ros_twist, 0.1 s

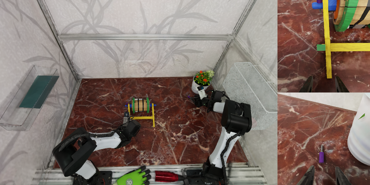R 513 -363 34, 76 39 -53, 46 -89 0, 35. L 286 125 38, 72 0 -70, 1 -100 1, 37. Camera -124 66 885, 63 -1 -78, -1 -100 1

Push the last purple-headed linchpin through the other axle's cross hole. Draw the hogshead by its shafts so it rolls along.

right_twist: {linear: {x: 0.000, y: 0.000, z: 0.000}, angular: {x: 0.00, y: 0.00, z: 0.00}}
right_gripper: {position: 0.035}
left_twist: {linear: {x: 0.004, y: -0.001, z: -0.002}, angular: {x: 0.00, y: 0.00, z: 0.00}}
left_gripper: {position: 0.038}
